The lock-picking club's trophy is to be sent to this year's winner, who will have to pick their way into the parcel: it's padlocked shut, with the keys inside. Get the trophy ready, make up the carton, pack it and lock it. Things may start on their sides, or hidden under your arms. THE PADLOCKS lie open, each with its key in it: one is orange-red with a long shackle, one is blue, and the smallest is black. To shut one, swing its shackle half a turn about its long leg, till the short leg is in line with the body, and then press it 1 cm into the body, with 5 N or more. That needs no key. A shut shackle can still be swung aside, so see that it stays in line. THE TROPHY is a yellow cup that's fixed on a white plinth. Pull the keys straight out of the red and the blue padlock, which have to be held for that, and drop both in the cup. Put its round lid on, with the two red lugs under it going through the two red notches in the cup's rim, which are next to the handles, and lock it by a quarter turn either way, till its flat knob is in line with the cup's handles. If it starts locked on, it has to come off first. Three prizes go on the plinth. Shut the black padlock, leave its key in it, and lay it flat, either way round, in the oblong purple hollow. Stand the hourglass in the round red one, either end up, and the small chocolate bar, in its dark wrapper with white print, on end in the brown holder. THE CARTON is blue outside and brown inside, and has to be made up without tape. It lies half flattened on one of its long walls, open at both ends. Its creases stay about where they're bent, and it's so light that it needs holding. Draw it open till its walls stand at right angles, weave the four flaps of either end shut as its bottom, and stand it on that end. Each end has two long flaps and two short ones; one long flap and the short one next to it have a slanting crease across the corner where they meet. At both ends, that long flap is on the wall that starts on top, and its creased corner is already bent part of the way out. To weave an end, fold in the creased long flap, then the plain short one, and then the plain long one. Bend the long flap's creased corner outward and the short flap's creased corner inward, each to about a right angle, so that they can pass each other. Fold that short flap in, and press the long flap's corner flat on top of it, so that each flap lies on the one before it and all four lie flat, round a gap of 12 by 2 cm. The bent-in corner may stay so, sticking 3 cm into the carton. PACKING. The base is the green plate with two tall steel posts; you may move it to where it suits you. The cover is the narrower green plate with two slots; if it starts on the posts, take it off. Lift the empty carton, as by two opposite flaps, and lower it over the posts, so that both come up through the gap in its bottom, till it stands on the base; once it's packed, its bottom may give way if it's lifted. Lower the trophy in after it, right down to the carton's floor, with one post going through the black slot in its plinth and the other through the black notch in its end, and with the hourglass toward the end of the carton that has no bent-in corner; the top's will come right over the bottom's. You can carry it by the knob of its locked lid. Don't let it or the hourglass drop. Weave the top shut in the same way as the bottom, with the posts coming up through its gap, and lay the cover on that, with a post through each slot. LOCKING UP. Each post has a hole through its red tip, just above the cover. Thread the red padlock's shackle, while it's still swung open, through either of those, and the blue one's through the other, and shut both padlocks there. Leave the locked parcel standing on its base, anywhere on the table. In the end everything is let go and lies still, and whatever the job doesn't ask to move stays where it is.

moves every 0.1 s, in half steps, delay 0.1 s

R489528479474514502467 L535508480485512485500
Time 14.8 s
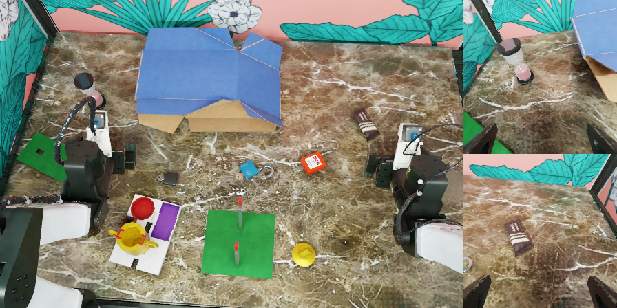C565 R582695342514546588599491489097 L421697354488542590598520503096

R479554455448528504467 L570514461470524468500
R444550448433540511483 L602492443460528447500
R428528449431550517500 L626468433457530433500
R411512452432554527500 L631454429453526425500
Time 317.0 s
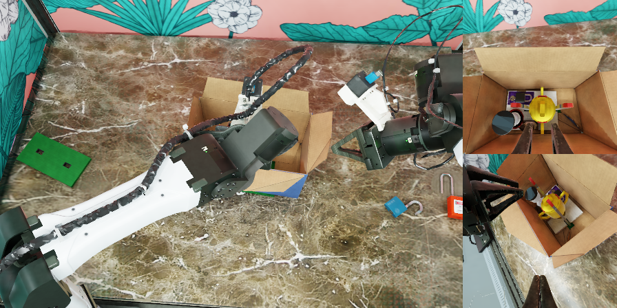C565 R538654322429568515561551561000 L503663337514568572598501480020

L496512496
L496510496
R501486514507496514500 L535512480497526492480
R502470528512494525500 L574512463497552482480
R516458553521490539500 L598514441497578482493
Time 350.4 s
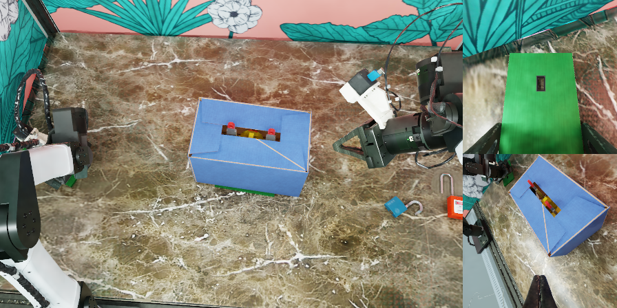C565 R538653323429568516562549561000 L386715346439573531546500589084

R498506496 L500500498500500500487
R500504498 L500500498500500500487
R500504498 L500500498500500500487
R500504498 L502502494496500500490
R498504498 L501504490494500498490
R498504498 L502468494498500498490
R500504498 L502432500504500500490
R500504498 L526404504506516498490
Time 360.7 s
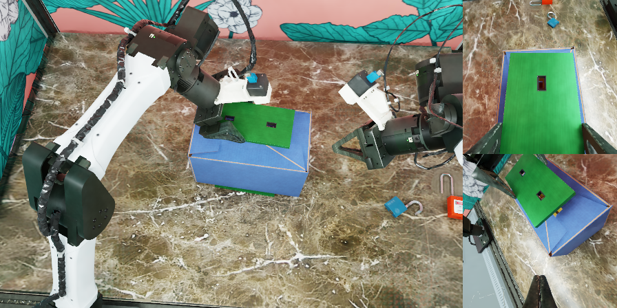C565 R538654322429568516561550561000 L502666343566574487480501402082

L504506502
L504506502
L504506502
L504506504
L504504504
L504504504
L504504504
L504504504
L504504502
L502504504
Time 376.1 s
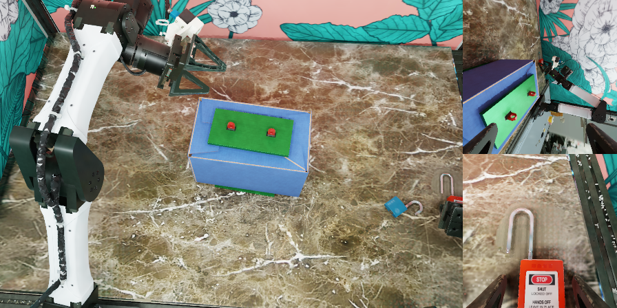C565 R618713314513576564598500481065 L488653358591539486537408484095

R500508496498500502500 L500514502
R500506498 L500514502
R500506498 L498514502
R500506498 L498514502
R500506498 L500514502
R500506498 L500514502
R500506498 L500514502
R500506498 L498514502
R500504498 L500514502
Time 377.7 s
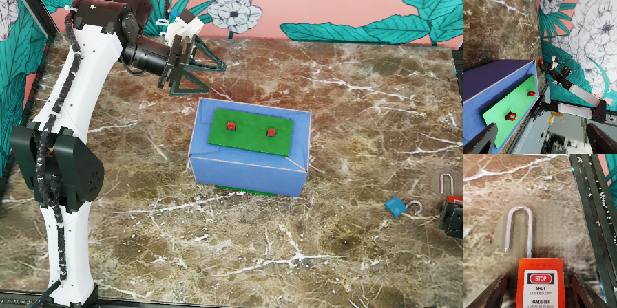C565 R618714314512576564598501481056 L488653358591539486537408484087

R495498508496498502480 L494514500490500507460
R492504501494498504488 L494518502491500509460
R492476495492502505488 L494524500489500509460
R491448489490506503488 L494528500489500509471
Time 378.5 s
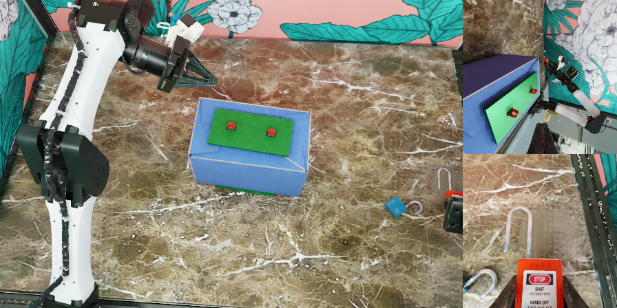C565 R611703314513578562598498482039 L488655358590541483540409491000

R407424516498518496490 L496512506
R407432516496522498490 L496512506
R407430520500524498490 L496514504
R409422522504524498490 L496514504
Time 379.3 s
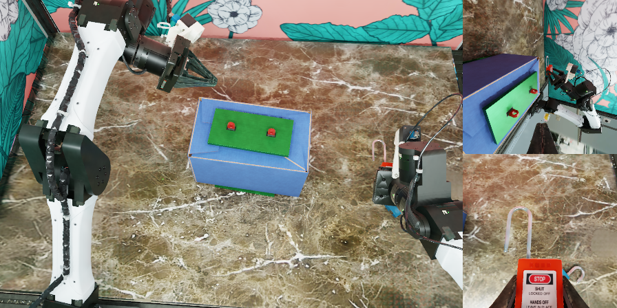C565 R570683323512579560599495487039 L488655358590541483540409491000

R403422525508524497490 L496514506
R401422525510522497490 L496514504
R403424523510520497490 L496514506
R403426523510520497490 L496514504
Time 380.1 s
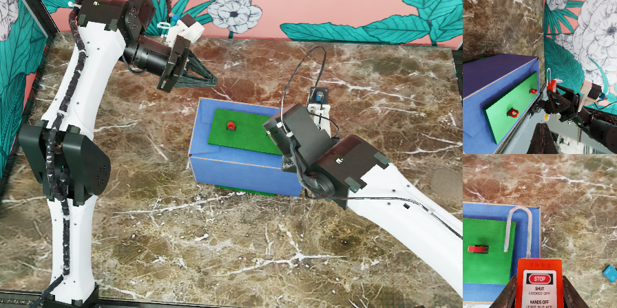C565 R528666332512579560599496485039 L488655358590541483540409492000

R393446523510514499490 L496514504
R382456528512512503490 L496514504
R410488528512510505490 L496514506
R442514528512510503490 L496514506
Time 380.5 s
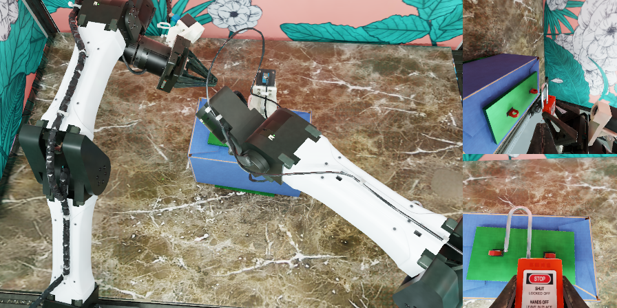C565 R505662337510579561599500485039 L488655358590541483540409492000

R487520517510510499490 L496514504
R499508516512510501490 L496512504
R505496510512508501490 L496510504
R506492504508508499490 L496510504
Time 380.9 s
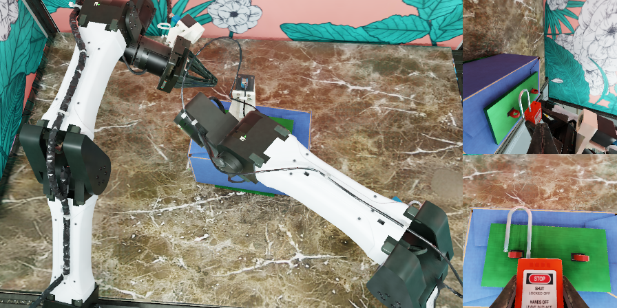C565 R499668338510579560599500484039 L488655358590541483540409492000

R508484503510506499490 L496510504
R508482503510506499490 L496510504
R508482503510506499490 L496510504
R508480503510506499490 L496508504
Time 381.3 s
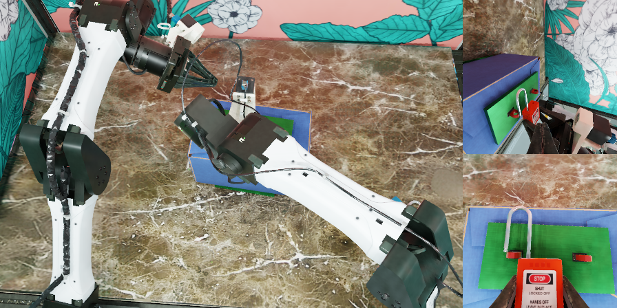C565 R499669338510579560599500484039 L488655358590541483540409492000

R506478504510506499490 L496508504
R508480503510506499490 L496508504
R508478503510506499490 L496506504
R506480504510506499490 L496506504
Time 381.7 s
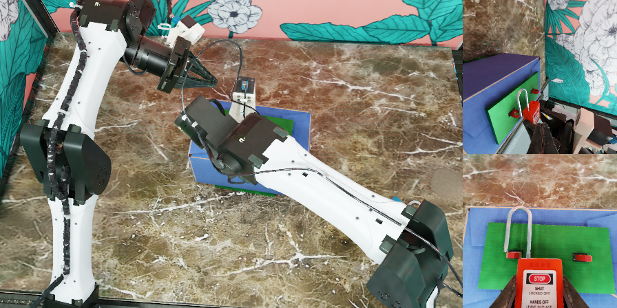C565 R499669338510579560599500483039 L488656358589541483540409492000

R508478503510506499490 L496506504
R508478503510506499490 L496504504
R508480503510506499490 L496506504
R508478503510506499490 L496506504
R508480503510506499490 L496506504
R508480503510506499490 L496506504
R508478503510506499490 L496506504
R508478503510506499490 L496504504
R508478503510506499490
R508478503510506499490
R508478503510506499490
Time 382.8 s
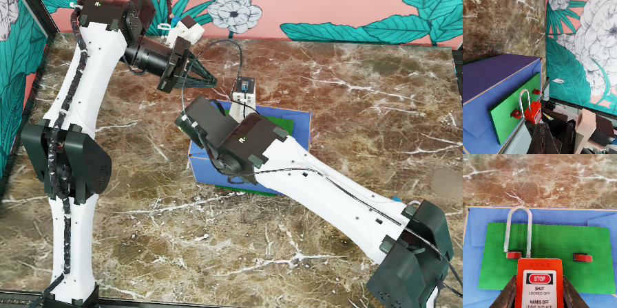C565 R499669338510579560599500483039 L487656358589542483541409492000

R508478503510504499490
R508480503508504499490
R508460505512504501490
R509436507518506505490
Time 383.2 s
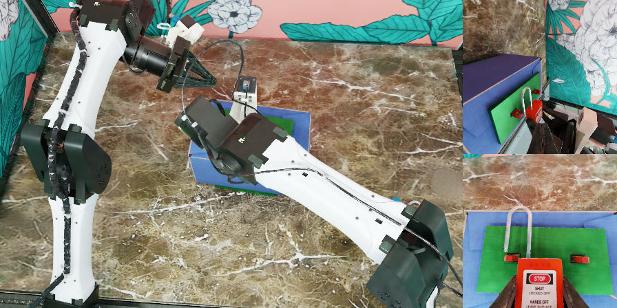C565 R500669339512578561598500481039 L487656358589542483541409492000

R508438505516506505490
R506442506514504505490
R502470500506500504490
R500500496496498500490
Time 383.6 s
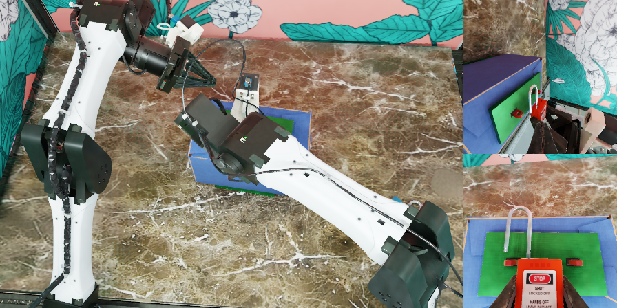C565 R501667340513576564598500479039 L487656358589542483541409492000

R500502494
R500502494
R498500494
R498500494
R498500494
R498500494
R498502494
R498500494
R498498496
R498498496
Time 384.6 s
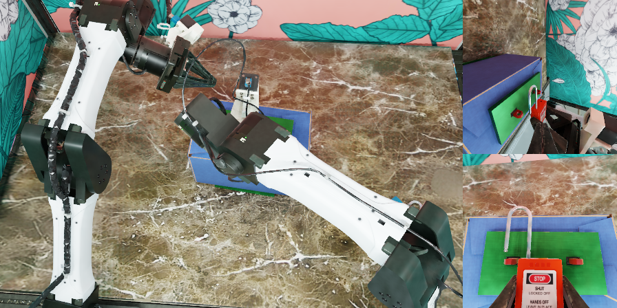C565 R501667339513577563598500480039 L487656358589542483541409492000

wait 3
R494498504504498506490
R489498511509498511490
R487508509509496511490
R488510505507496512490
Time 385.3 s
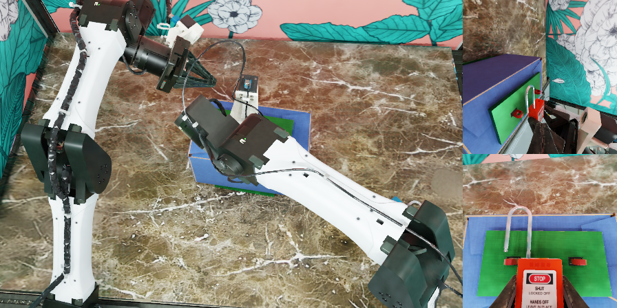C565 R500669339512577563598501480039 L487656358589542483541409492000

R490504501507496510490
R494498500507496510490
R496490500507496508490
R496484502507496508490
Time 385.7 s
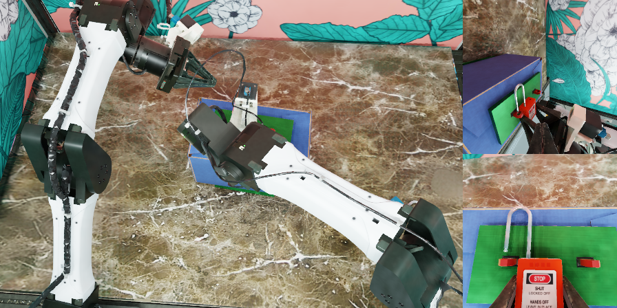C565 R500673339511577563598502481039 L487656358589542483541409492000

R500492498502498504490
R506500496500498498490
R506500496
R506500496
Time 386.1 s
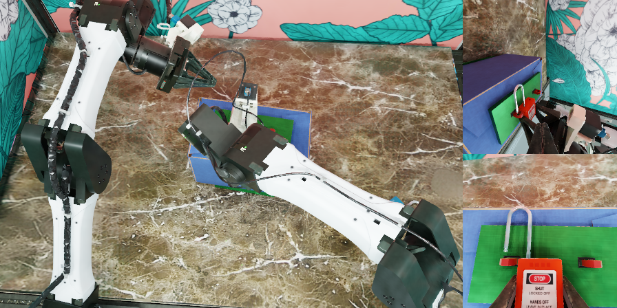C565 R499673339510576564598503481039 L487656358589542483541409492000

R506500496
R506500496
R506500496
R506500494
R506500496
R506500496
R504500498
R504500496
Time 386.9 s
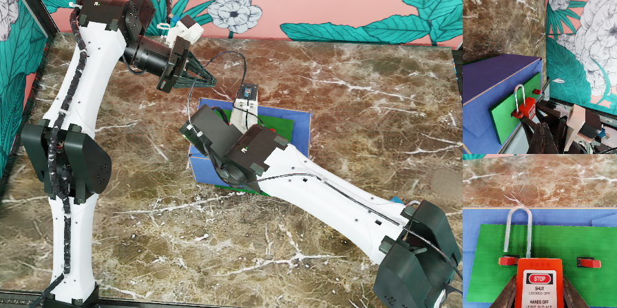C565 R500673339510576564598503482039 L487656358589542483541409492000

R504500496
R504500498
R504500498
R504500498
R504500498
R504500498
R504500496
R506494494502502498490
R509490491504504498490
R509490489504506498490
R509490485504504498490
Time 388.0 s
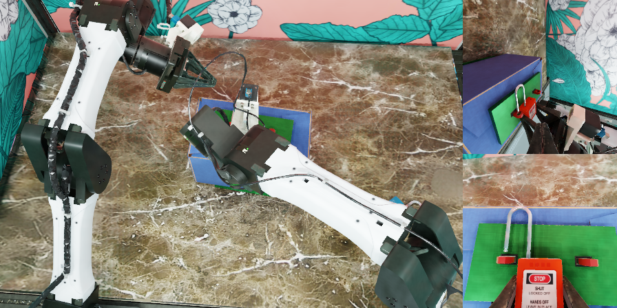C565 R500673338510576564598502482039 L487656358589542483541409492000

R505490490
R506490494
R500494498502502502490
R496498498500502502490
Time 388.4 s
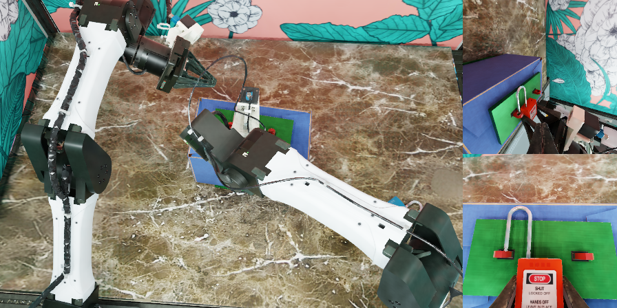C565 R501673337511576564598501482039 L487656358589542483541409492000

R496498498
R496498498
R496498498
R496498498
R496498498
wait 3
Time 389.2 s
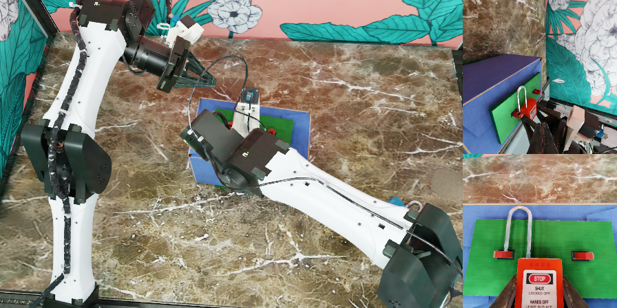C565 R501673337511576564598502481039 L487656358589542483541409492000

hold
hold
hold
hold
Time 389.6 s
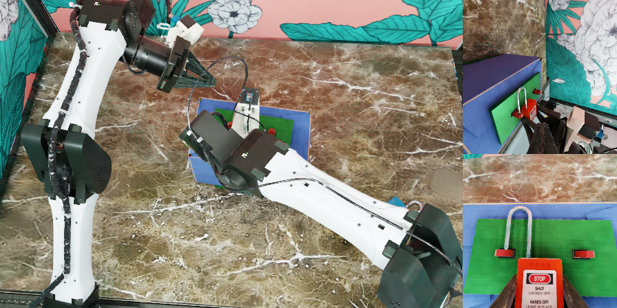C565 R500673337511576564598502481039 L487656358589542483541409492000

R500498506
R497488508502500502490
R491478511504498504490
R491480511504498504490
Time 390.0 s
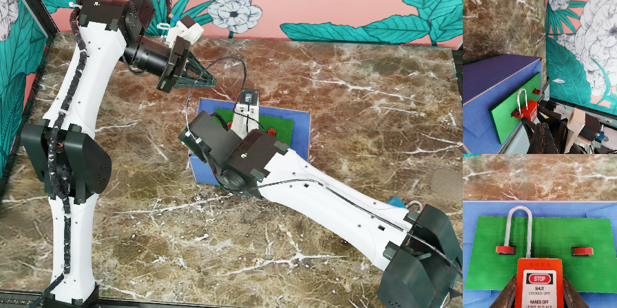C565 R500672336511577563598502481039 L487656358589542483541409492000

R495490510
R500508506500500500490
R506520502498500498490
R506520502
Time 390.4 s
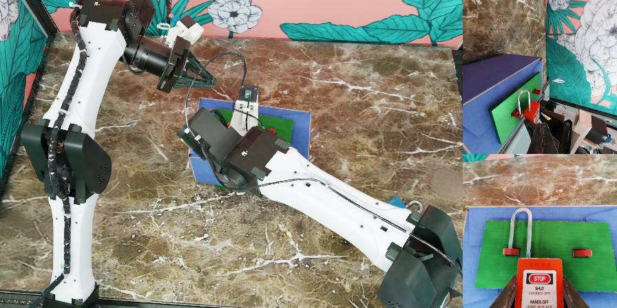C565 R500671337510576564598503482039 L487656358589542483541409492000

R504520502
R504518502
R504516504
R504518504
R502516502
R502516502
R502516502
R504518502
R502516502
R502518502
R502516502
R502516504
R504522504
R504528502
R502528502
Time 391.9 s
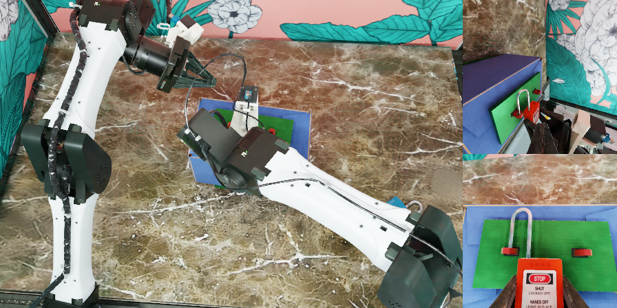C565 R500671336510576564598502482039 L487656358589542483541409492000

R500522504
R500510506
R498502506
R498502506
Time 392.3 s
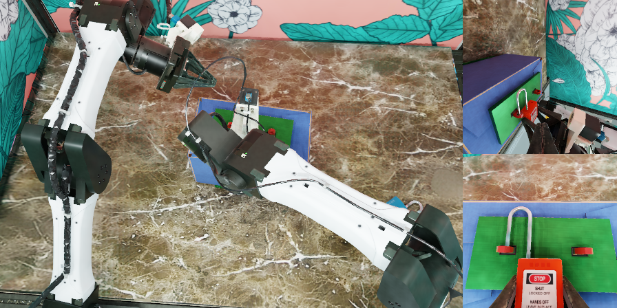C565 R500673336511577563598502482039 L487656358589542483541409492000

R498502506
R498502506
R498502504
R496502504
R496502504
R496502504
R496502504
R496502504
R496502504
R496502504
R498502504
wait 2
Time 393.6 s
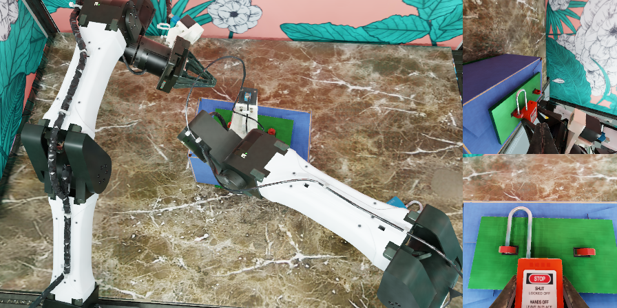C565 R500673336510577564598502482039 L487656358589542483541409492000

hold
R502504500
R509506491500502496490
R517506481500504494490
R514506475500504494490
R514504473500504494490
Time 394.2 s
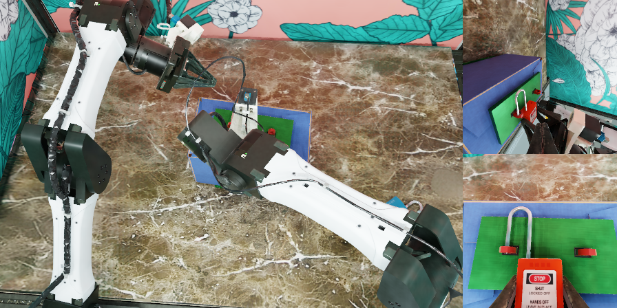C565 R500673336510577564598502482039 L487656358589542483541409492000

R514498477500506496490
R517498479500504496490
R509496483500502498490
R501492488498500502490
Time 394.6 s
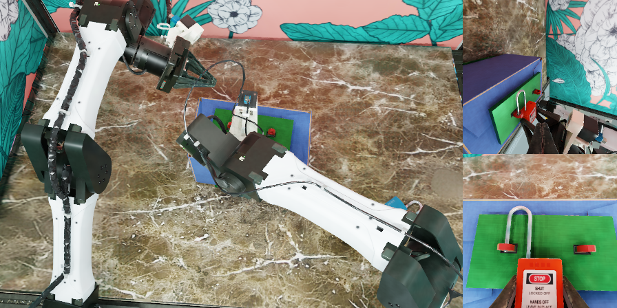C565 R500673336511576564598502481039 L487656358589542483541409492000

R501492488
R501492488
R501492488
R501492488
R501494488
R501494488
R501494492
R504494494
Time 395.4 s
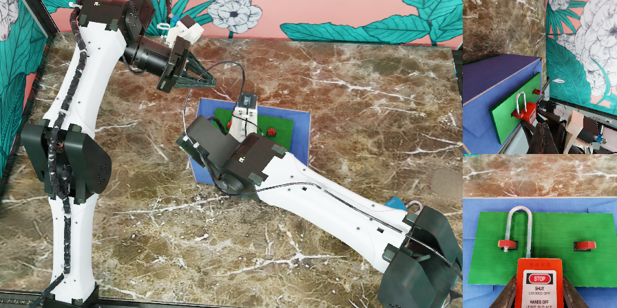C565 R499673335510577563598502481039 L487656358589542483541409492000

R504494496
R504494496
R504494496
R504494496
R504494496
R504494496
R504494496
R504494496
R502494498
R502496500
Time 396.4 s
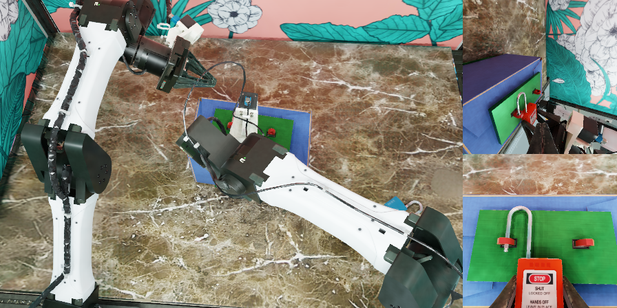C565 R500673334510577563598502481039 L487656358589542483541409492000

R502496502
R502496502
R502496502
R500496502
R502496502
R500496502
R502496502
R500496502
R500496502
R502498500502502494490
R502500498499502490490
R494490502499502490490
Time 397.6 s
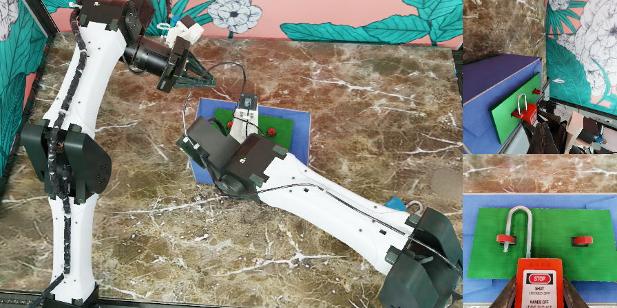C565 R500673333510578562598502481039 L487656358589542483541409492000

R487482509499504490490
R475490516501504492490
R469500516501504492490
R467518516503504492490
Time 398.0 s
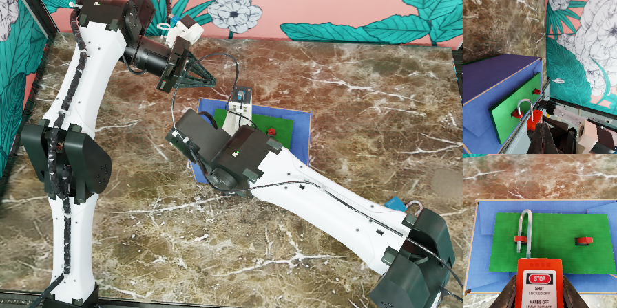C565 R496668333510578562598502481039 L487656358589542483541409492000

R463524519504504494490
R461532523508504495490
R460538525508502499490
R477552520506502496490
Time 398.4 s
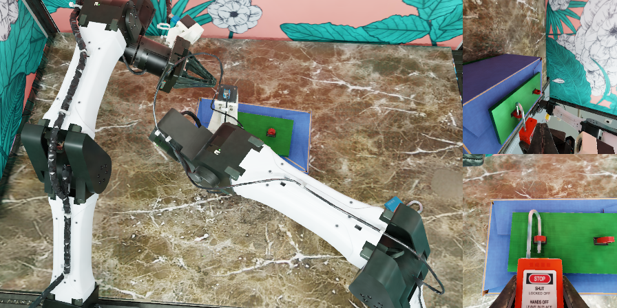C565 R490669334509578562598503481039 L487656358589542483541409492000

R491564515503504492490
R497558512501504490490
R499550512501504490490
R501524510502502494490
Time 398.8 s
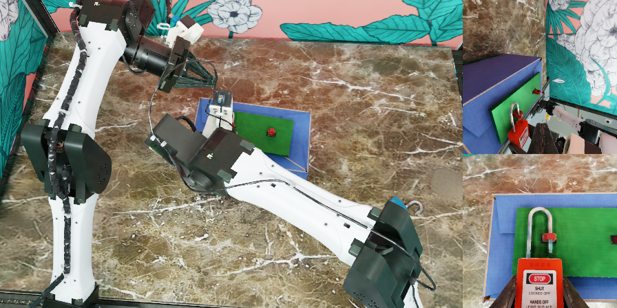C565 R488673335509578562598504481039 L487656358589542483541409492000

R503502508504500498490
R503500508
R503502508
R503502508
R503502508
R503502508
R503502508
R503502508
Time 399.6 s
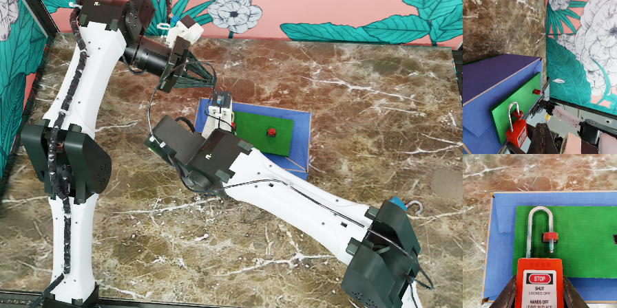C565 R488673335509578562598503481039 L487656358589542483541409492000

R503502508
R504502506
R502502504
hold
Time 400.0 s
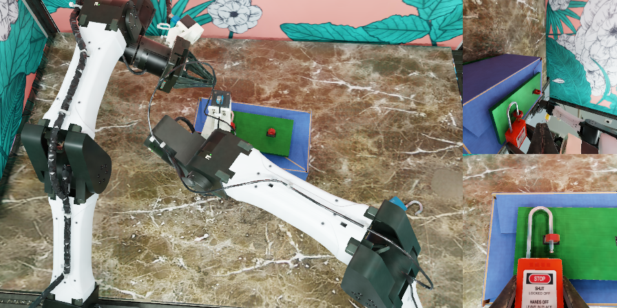C565 R488673335509577563598504481039 L487656358589542483541409492000

hold
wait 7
R502498500 L516512505508500497500
R502496502 L535524512514502497500
R502494502 L545536511516502497500
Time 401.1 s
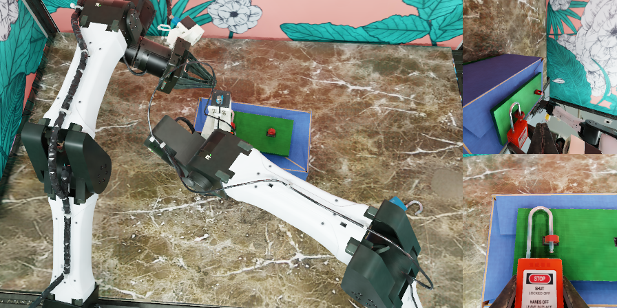C565 R488673336510577564598503481039 L487659359589542483541409493000

R500494502 L551522513522502495500
R500494500 L551518507522500495500
R500494500 L545512509520500495500
R500494500 L533508508518498497500
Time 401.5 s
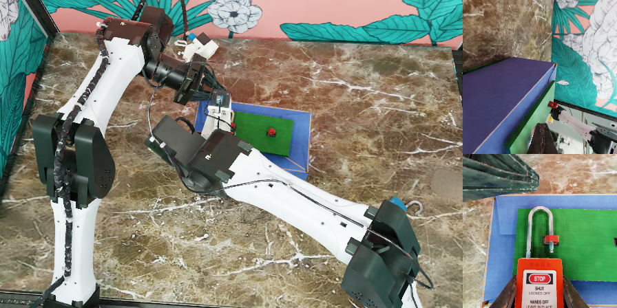C565 R488673336510577564598503482039 L494670359589542481541409493000

R500494500 L524508506516496497500
R500496500 L512504493508496499500
R500494500 L503494484504498500500
L501482486
